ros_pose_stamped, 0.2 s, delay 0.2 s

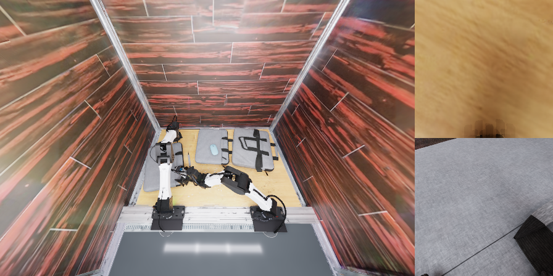R 233 276 38, 32 85 -42, 93 -35 0, 82. L 594 362 17, 40 19 -90, 47 -88 2, 8. Camera -118 52 907, 63 1 -78, 1 -100 -1
right_pose: {position: {x: 0.2329, y: 0.2755, z: 0.0385}, orientation: {x: -0.693, y: -0.479, z: -0.444, w: 0.305}}
right_gripper: {position: 0.0817}
left_pose: {position: {x: 0.5937, y: 0.3622, z: 0.0171}, orientation: {x: -0.945, y: -0.237, z: -0.222, w: 0.046}}
left_gripper: {position: 0.0079}

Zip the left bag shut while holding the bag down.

right_pose: {position: {x: 0.2279, y: 0.2629, z: 0.0115}, orientation: {x: -0.703, y: -0.485, z: -0.429, w: 0.296}}
right_gripper: {position: 0.0824}
left_pose: {position: {x: 0.5800, y: 0.3234, z: -0.0114}, orientation: {x: -0.983, y: -0.047, z: -0.179, w: -0.003}}
left_gripper: {position: 0.0000}
